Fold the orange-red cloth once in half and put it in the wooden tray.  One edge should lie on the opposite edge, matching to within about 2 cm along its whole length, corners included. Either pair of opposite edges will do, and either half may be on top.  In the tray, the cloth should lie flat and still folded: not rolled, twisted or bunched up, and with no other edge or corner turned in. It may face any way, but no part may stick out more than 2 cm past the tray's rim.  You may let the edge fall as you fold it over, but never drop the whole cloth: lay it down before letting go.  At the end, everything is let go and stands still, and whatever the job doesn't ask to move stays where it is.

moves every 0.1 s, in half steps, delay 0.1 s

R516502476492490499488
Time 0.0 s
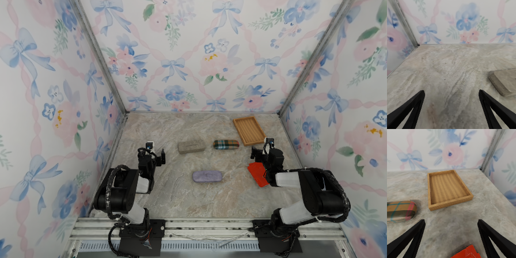C550 R602701380510539591600498490093 L447701375497531595600503502093

R533502449483480499488
R530500449484480500494
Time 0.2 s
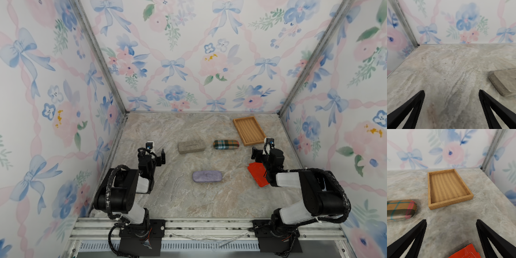C550 R606701377508542590600498492081 L447701375497531595600503502093

R523506441480472498488
R514524433473462499488
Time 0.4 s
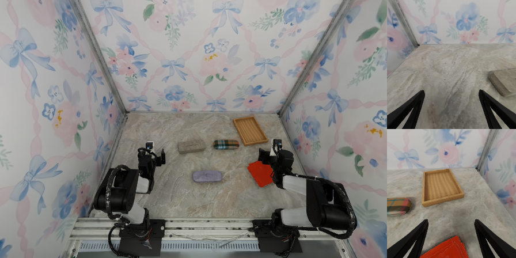C550 R610698374506543590600498494076 L447701375497531595600503502093

R508528438473466499494
R507522437474464501487
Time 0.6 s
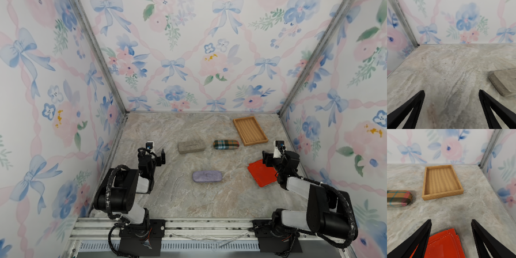C550 R615700369503548588600497499070 L447701375497531595600503502093

R498518442476462502487
R505510444479464502494
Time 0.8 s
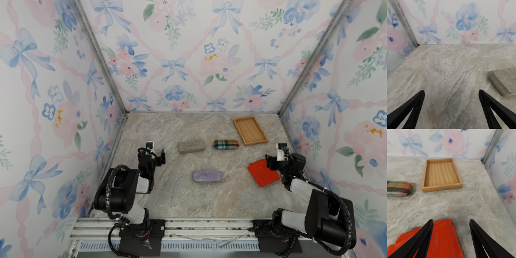C550 R616702364496554584600498506058 L447701375497531595600503502093

R497498463487470500500
R488498468488470502488
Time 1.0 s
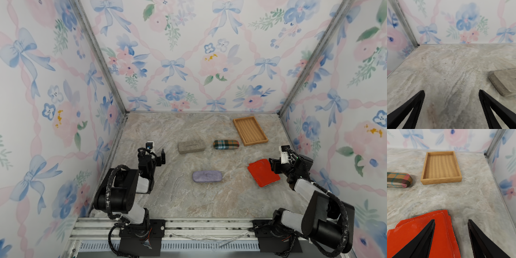C550 R618702361493558581599498511058 L447701375497531595600503502093

R488498471490474501488
R500494472491478502493
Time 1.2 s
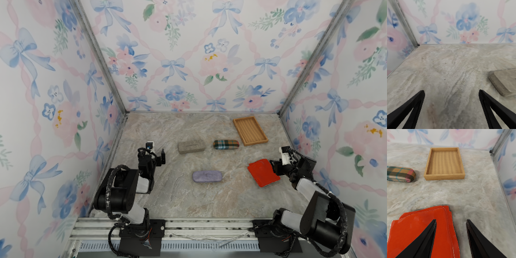C550 R618703359488561579599499516046 L447701375497531595600503502093

R498492476493480501500
R496492480496482501500
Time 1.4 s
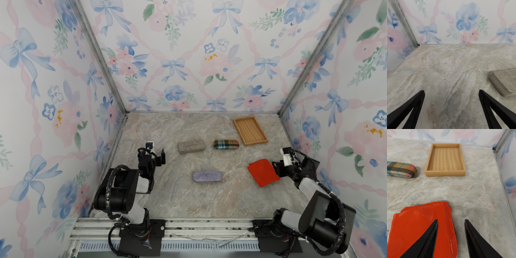C550 R619703357486562577598499519046 L447701375497531595600503502093

R494494481496482501500
R496494480495484504500
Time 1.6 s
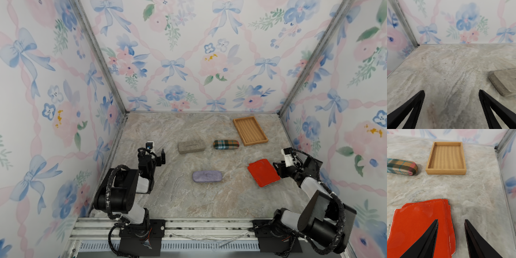C550 R620703355484564575598499522046 L447701375497531595600503502093

R499494483495484504500
R496494485497486503500
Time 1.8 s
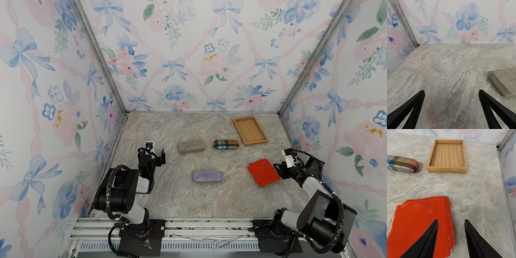C550 R621703354483565574597499524046 L447701375497531595600503502093

R489496491498488504500
R488496495500490506500
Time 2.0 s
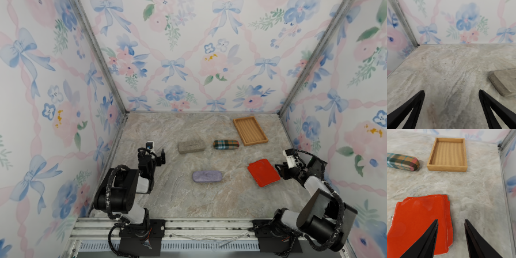C550 R621703353482566573597499526046 L447701375497531595600503502093

R490492498501494504500
R493492501501494504500
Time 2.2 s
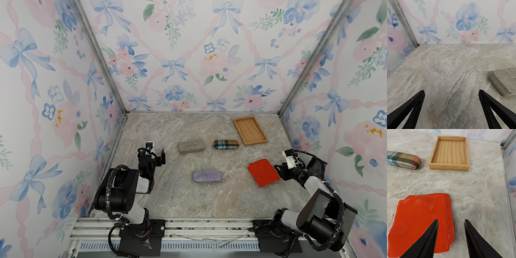C550 R620703353480566573596499527046 L447701375497531595600503502093

R493490501503496503500
R494490502503496503500
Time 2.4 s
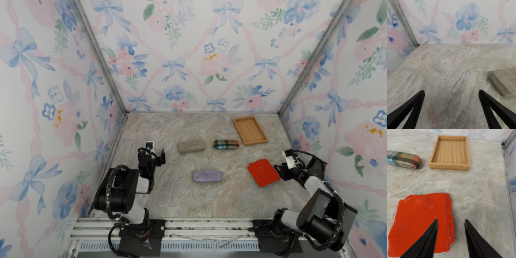C550 R620703353480566573596499527046 L447701375497531595600503502093

R494490502503496503500
R494490502503496503500
R494490502503496503500
R494490502503496503500
R494490502503496503500
R496490501
R496492501
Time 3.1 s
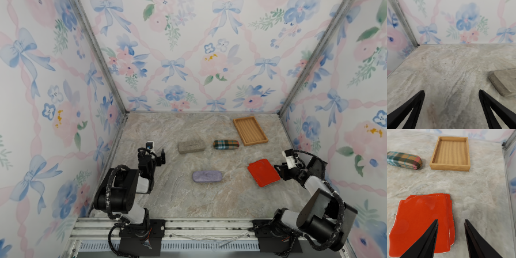C550 R620703353479565573596500528046 L447701375497531595600503502093

R497496500
hold
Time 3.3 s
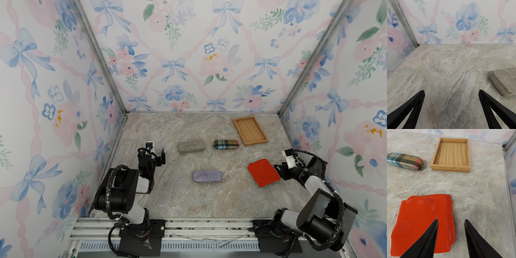C550 R620702353479565573596500528046 L447701375497531595600503502093

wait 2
R496516511501496502500
R494532521500492500500
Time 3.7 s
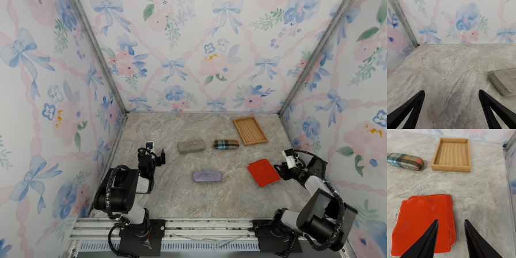C550 R620703353478565573596501528046 L447701375497531595600503502093

R494532521500492500500
R496534517502492499500
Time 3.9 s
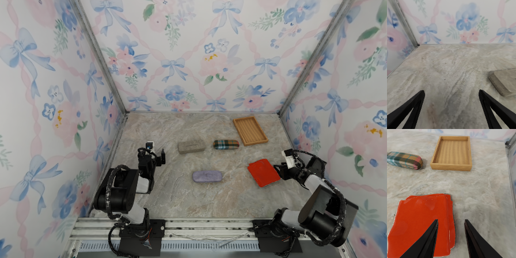C550 R620706354476566571596503529046 L447701375497531595600503502093

R494530515505490496500
R493534514505490496500
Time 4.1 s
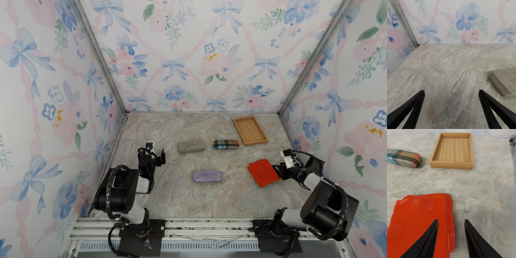C550 R620708355476566571595502531046 L447701375497531595600503502093

R491530508503492497500
R490528503503494497500
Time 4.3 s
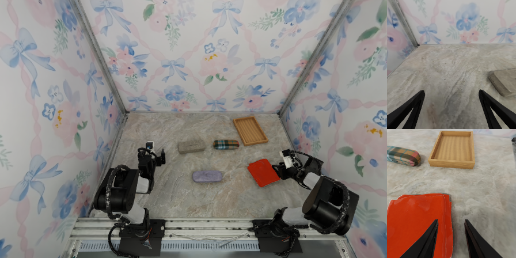C550 R620710356475566571595501532046 L447701375497531595600503502093

R489526499503494500500
R487530498
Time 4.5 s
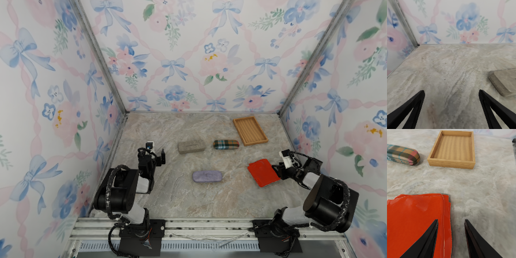C550 R621711357475565572594500533046 L447701375497531595600503502093

R488530495
R488530495
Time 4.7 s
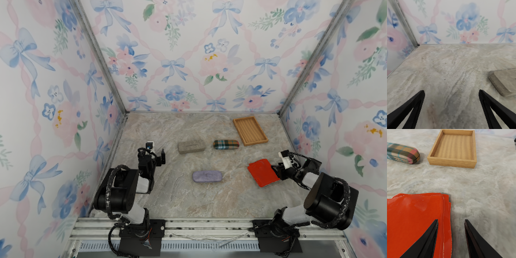C550 R620713357474565571594501534046 L447701375497531595600503502093

R490528495
R490522495
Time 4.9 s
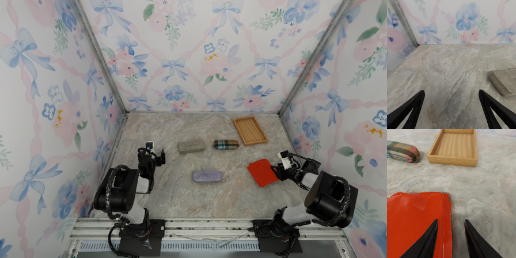C550 R620714357474565572594501534046 L447701375497531595600503502093

R490518495
R491516492
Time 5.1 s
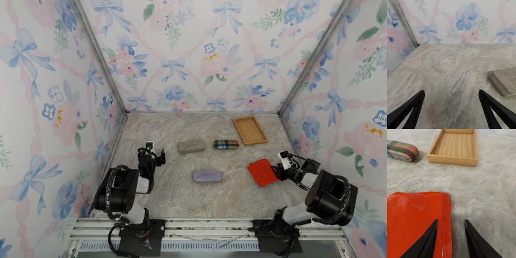C550 R620714357474564572594500534046 L447701375497531595600503502093

R489516491
R488518489
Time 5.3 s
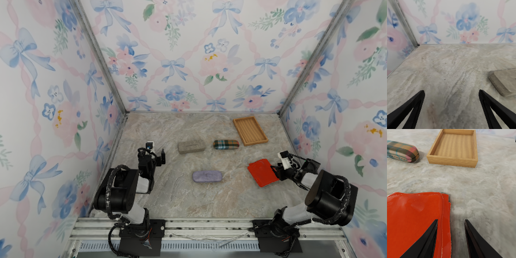C550 R620714358474564572594500534046 L447701375497531595600503502093

R488518489
R488518489
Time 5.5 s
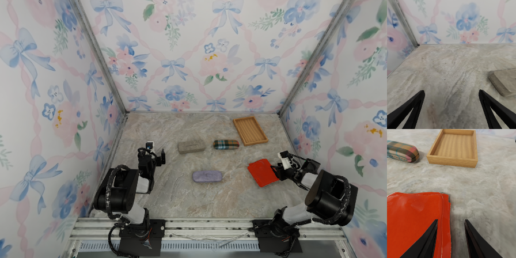C550 R620714358474564572594500534046 L447701375497531595600503502093

R488518489
R488518489
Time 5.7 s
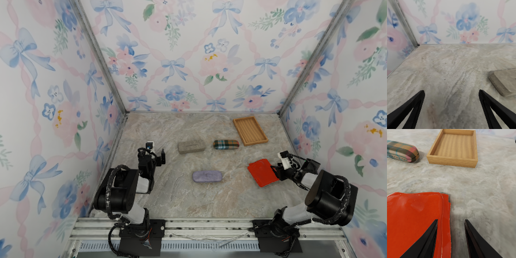C550 R620714358474564573594499534046 L447701375497531595600503502093

R489516491
R491514492
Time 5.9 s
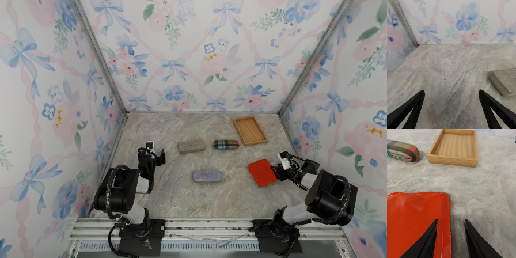C550 R620714357474563573594499534046 L447701375497531595600503502093

R491512492
R492512491
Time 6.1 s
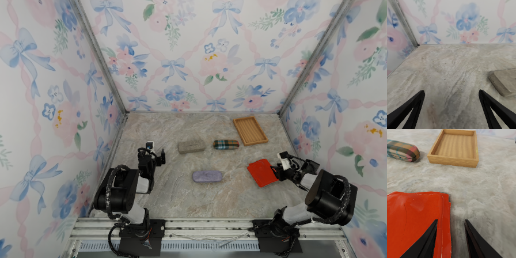C550 R620715357474563573594499535046 L447701375497531595600503502093

R492512491493500501500
R494512492493500501500
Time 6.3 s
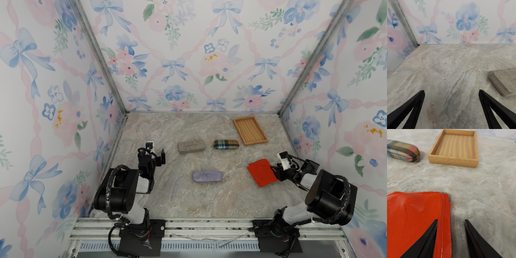C550 R620715358473563573594499535046 L447701375497531595600503502093

R494512492493502501500
R495512491493502501500
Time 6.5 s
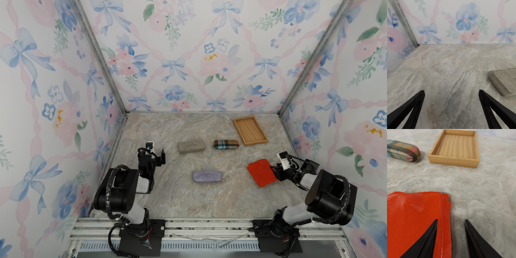C550 R619715358473563573594499535046 L447701375497531595600503502093

R497512490493502501500
R498512491493502501500
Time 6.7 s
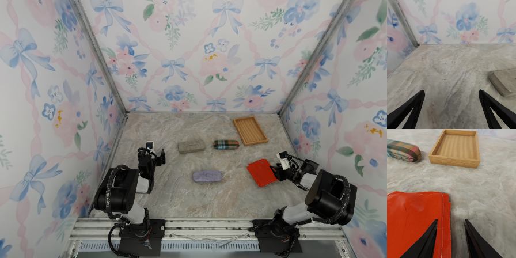C550 R619715358473563573593499536046 L447701375497531595600503502093

R498510491493502501500
R498510491493502501500
R498510491493502501500
R498508491493502501500
R498506491493502501500
R498506491493502501460
R498506491493502501460
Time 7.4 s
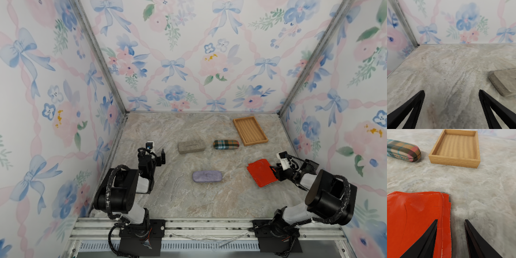C550 R619715357472563572593500536024 L447701375497531595600503502093

R504506492494504500477
R504506492494504500492
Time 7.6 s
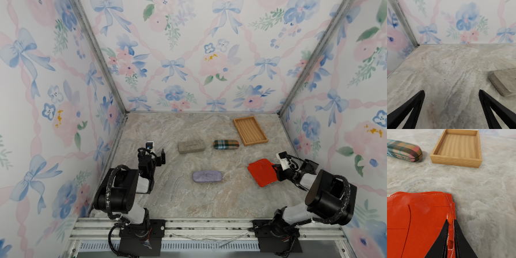C550 R618715357472563572593500536009 L447701375497531595600503502093

R503504495496504498493
R503504495496504498493
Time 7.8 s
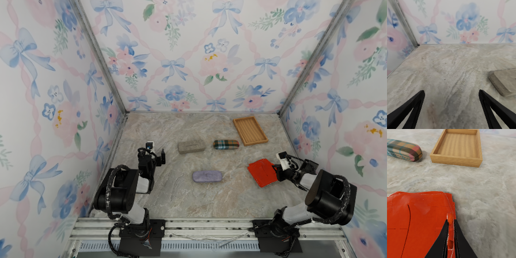C550 R618715357472564572593500536009 L447701375497531595600503502093

R492478491
R481454487
R470432483
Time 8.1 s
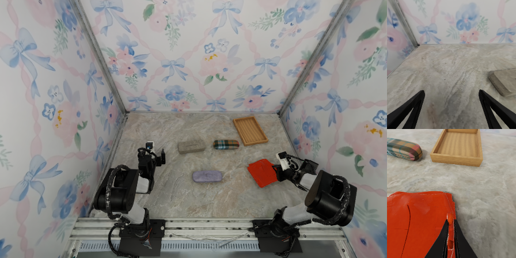C550 R617713356473565571593500536009 L447701375497531595600503502093

R467422486
R462420483498504504493
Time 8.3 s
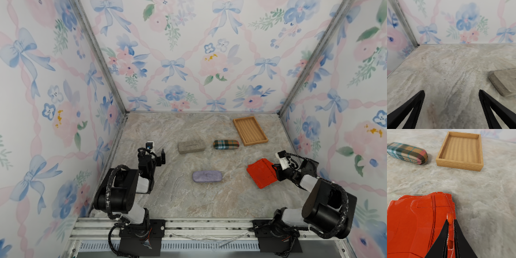C550 R614707355473565571593498537009 L447701375497531595600503502093

R459416482497506505493
R456402485498506504493
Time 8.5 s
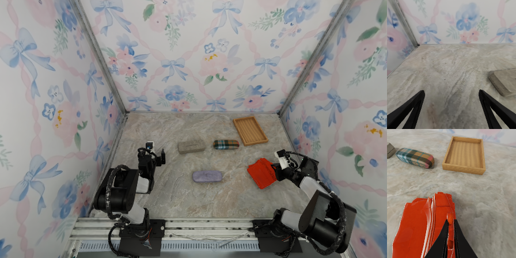C550 R610702353472565571593499538009 L447701375497531595600503502093

R451392486500508503493
R456386488500508503493
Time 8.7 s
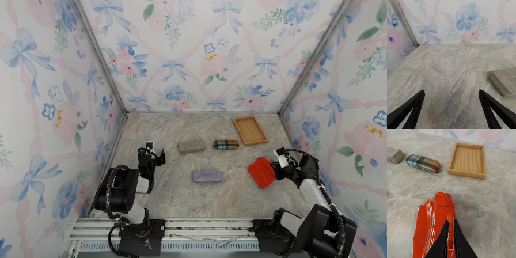C550 R605694351472565571592498539009 L447701375497531595600503502093

R458384488498510504493
R477380498497510505493
